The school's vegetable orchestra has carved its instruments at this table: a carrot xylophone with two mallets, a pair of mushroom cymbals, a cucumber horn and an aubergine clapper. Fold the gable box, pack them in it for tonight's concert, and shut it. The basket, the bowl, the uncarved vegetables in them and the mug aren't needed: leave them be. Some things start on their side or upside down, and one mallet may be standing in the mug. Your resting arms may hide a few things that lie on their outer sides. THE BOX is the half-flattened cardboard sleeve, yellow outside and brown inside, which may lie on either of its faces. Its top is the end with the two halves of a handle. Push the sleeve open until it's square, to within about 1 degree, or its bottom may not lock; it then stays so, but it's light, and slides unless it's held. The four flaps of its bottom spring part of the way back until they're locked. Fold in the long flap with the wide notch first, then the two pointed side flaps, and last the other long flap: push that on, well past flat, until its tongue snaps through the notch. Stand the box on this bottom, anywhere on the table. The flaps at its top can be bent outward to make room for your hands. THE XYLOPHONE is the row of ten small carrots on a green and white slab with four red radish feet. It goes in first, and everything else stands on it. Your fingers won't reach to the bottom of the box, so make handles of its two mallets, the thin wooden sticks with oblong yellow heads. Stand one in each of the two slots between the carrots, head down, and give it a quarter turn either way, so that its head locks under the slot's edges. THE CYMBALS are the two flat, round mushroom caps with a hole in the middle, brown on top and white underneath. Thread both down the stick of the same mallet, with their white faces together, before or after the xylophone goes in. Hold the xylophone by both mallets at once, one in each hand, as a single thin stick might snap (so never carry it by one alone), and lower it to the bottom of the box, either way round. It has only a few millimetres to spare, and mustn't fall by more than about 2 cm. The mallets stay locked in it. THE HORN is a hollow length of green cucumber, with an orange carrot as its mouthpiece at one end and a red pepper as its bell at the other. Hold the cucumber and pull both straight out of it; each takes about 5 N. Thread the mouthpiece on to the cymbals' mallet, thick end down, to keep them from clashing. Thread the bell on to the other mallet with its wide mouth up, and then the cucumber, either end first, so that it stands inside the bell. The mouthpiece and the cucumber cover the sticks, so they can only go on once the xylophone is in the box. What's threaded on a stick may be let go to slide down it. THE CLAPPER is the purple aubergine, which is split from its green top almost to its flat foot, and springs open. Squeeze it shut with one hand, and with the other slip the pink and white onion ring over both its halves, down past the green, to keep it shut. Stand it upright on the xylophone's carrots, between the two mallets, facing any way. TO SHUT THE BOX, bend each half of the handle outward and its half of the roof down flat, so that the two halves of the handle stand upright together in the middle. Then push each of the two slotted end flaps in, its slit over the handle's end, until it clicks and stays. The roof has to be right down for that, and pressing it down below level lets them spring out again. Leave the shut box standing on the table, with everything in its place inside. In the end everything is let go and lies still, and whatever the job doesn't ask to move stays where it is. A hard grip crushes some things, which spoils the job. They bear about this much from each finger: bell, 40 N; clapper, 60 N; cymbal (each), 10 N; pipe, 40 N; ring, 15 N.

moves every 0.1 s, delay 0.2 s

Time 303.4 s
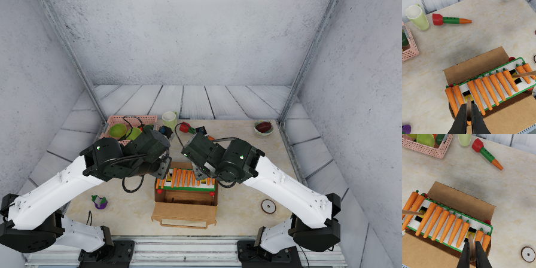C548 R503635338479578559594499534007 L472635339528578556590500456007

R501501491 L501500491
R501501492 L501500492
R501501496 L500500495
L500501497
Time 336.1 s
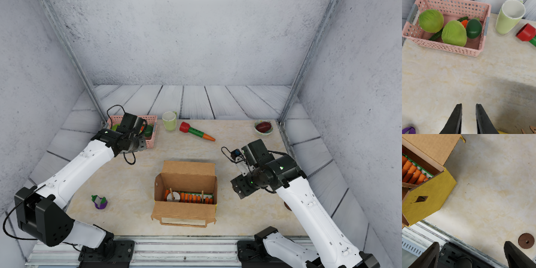C548 R544664332485593533589498545076 L431661378486578561597499523018

R530520505506519500500
R529519505505518499500
R530518505506518499505
R530519506507518499505
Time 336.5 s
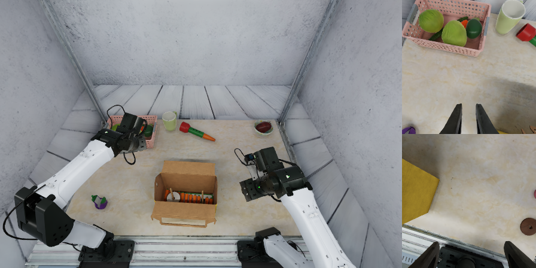C548 R554670331493593536597498525076 L431661378486578561597499523018

R528518506506516499500
R529519505506517499500
R530519507507517499500
R526518505506514499500
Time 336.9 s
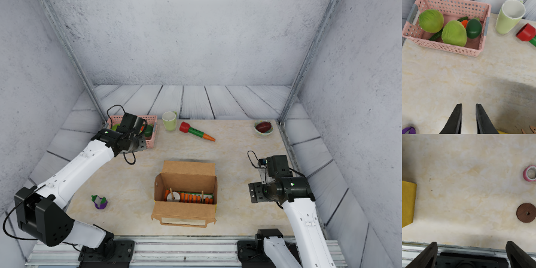C548 R562675331499592539600498507080 L431661378486578561597499523018

R527518505506514498500
R530519507507515498500
R527517506506513497500
R529518506506514497500
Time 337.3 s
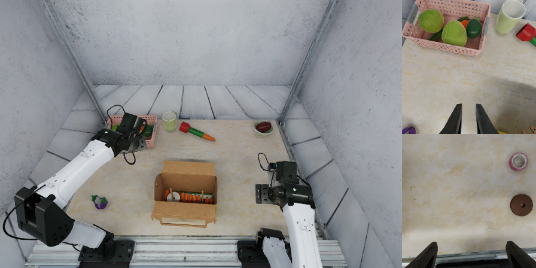C548 R571682330506591540599499487080 L431661378486578561597499523018

R531518507507515497500
R529517505506514497500
R531518506506514496505
R533519507507515496505
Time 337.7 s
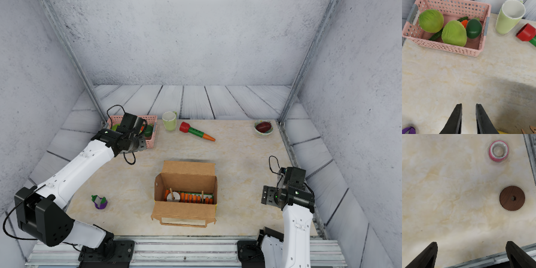C548 R581689329514591539595500468080 L431661378486578561597499523018

R530518506506514496500
R531518506505514496500
R530515507506514495500
R532516505506516495500
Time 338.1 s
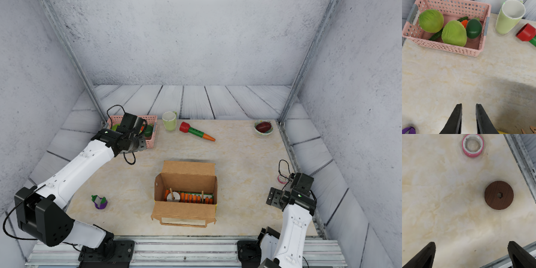C548 R588695329519590539589500455085 L431661378486578561597499523018

R523511505505512495500
R522507505505510495500
R521506504504510495500
R521509502503511495500
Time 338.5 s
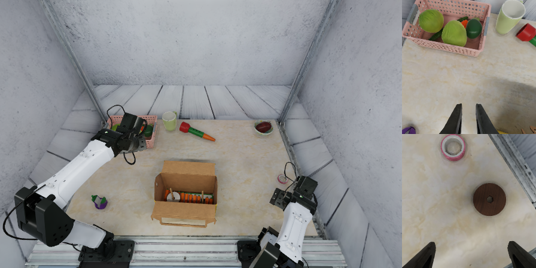C548 R594700330523589538584502445085 L431661378486578561597499523018

R518508501503510495500
R517507500503509495500
R517505500503509495500
R516506500502508495500
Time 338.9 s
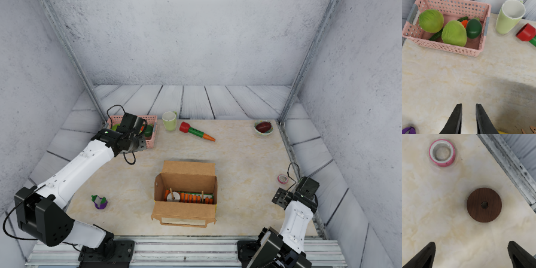C548 R598703330526589538579502439085 L431661378486578561597499523018

R515506499502508496500
R514506498501508496500
R511504498501506496500
R508502499501505496500
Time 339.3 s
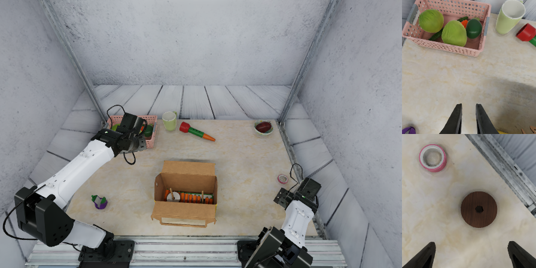C548 R600704330528588537576503435085 L431661378486578561597499523018

R507501498501504495500
R507502498501504496500
R506502497500504496500
R505500498500503496500
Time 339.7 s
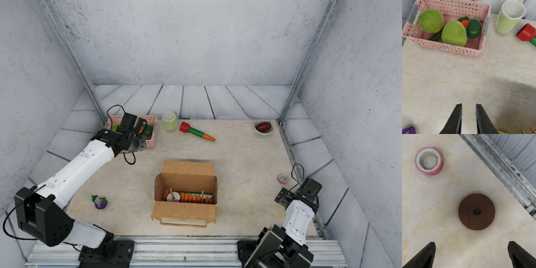C548 R601705330530588537575503434085 L431661378486578561597499523018

R505498499501502497500
R503498500
hold
hold
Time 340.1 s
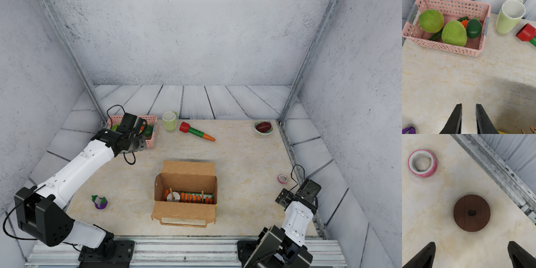C548 R603705330533587537573501432085 L431661378486578561597499523018

hold
hold
R505513505
R511526511
R514531514
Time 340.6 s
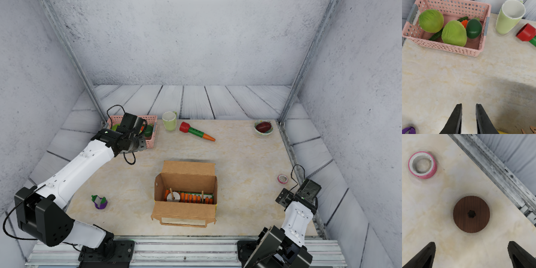C548 R603705330534586537573501432085 L431661378486578561597499523018

R515526516
R516515518504499496500
R515506517505499495500
R511504512504499496500
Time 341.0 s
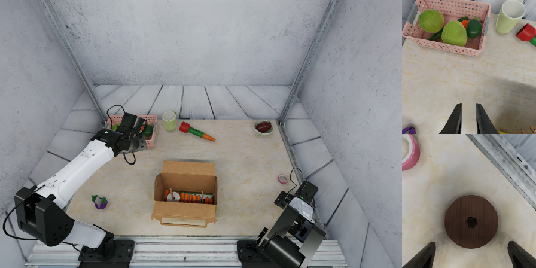C548 R605716332531589534573501432085 L431661378486578561597499523018

R506502509503499497500
R503503507
R501503504500498500495
R500502502500499500495
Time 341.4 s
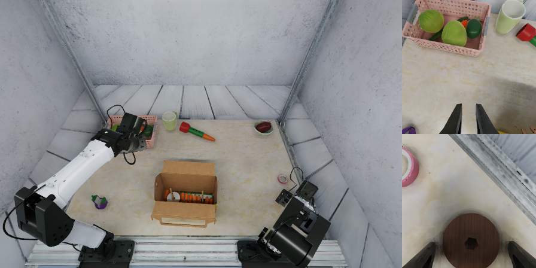C548 R608717335534587537573500432085 L431661378486578561597499523018

R499502501499499501495
R498502501
R499502501
R499502501
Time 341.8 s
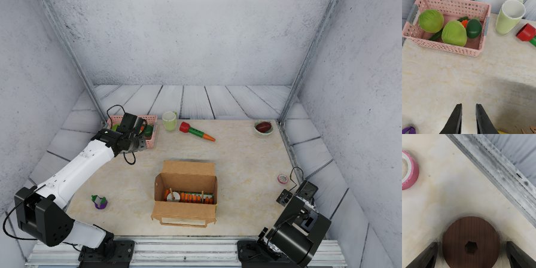C548 R609717335534586537573500432079 L431661378486578561597499523018

R499502501
R498502500
R498502499499499501495
R497502499499499501495
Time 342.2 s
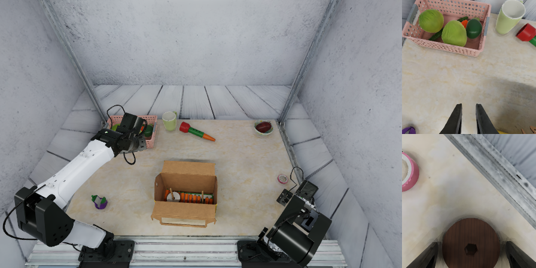C548 R609717336534586537573500432079 L431661378486578561597499523018

R497502499499499501495
R497502499499499501495
R497502499499499501495
R497502499499499501495
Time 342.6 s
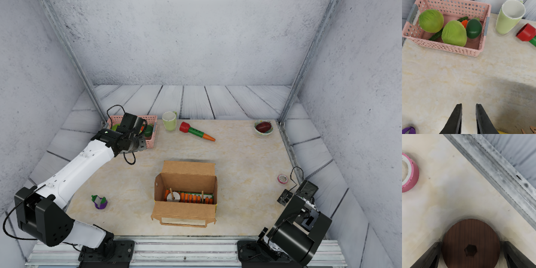C548 R609717336535586537573500432071 L431661378486578561597499523018

R497502498499499501495
R498502498499499501495
R498502498
R498502497
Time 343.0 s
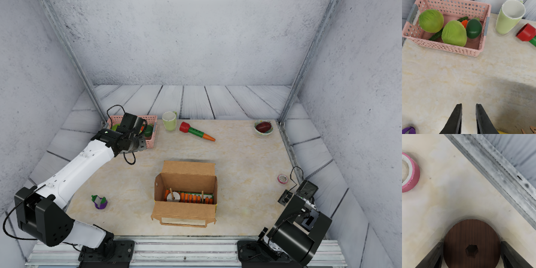C548 R609717336534586538573500432066 L431661378486578561597499523018

R498502497
R498487497
R498471497
R494457501499497500500
R493448507502494498500
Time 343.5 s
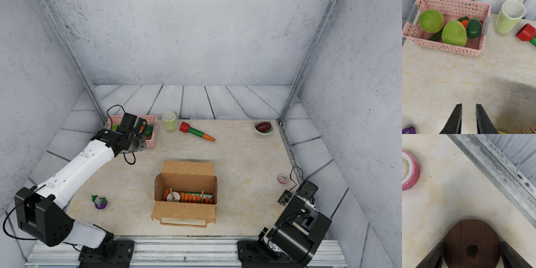C548 R607716334532588535574500433066 L431661378486578561597499523018

R481449511501487498500
R470455510500482499500
R461457511499477500500
R459456511500475500500
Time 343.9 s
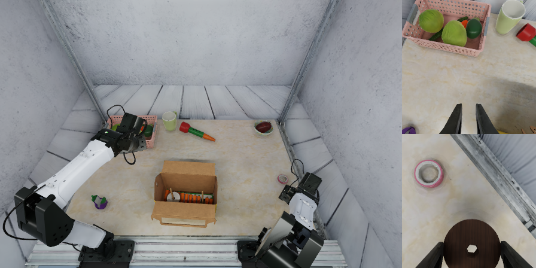C548 R602702337529588538581498442066 L431661378486578561597499523018

R458455513500474500500
R458455513501474500500
R457455513501474500500
R457455512502475500500
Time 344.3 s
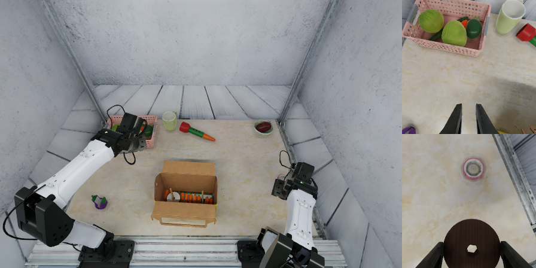C548 R588690340516590541594498467066 L431661378486578561597499523018

R457453512503475500500
R458454512503475500500
R458455513502475500500
R458456513502475501500
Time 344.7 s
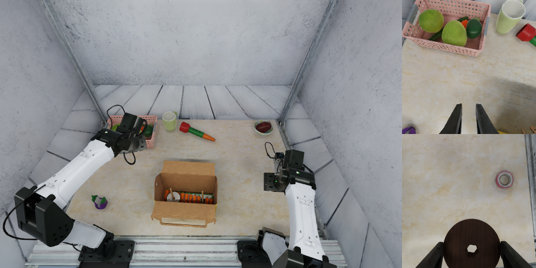C548 R574678343504591542600497496066 L431661378486578561597499523018

R457456513502475501500
R457456512503475501500
R456455512503475501500
R457455511503475501500
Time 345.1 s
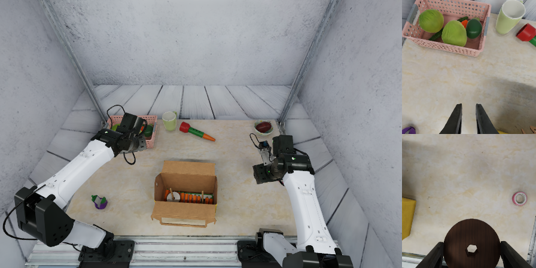C548 R560666347493592539597497524066 L431661378486578561597499523018

R457458510503475502500
R457461509502475502500
R458470505502474502500
R458477503502474502500
